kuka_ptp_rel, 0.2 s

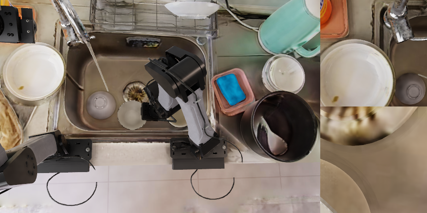R joints 36 132 23 30 -17 37, 140 -59 48, -4 34 -94, 0 -94 -34, 5. L joints 12 77 99 -85 6 11, 273 270 518, 44 0 -90, -1 -100 0, 92. Camera -5 5 1049, 18 -12 -98, -2 -99 12

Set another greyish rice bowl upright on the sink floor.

R: PTP_REL {A1 0.07, A2 0.04, A3 -0.12, A4 0.34, A5 0.00, A6 0.04}
R: GRIP(0.0)
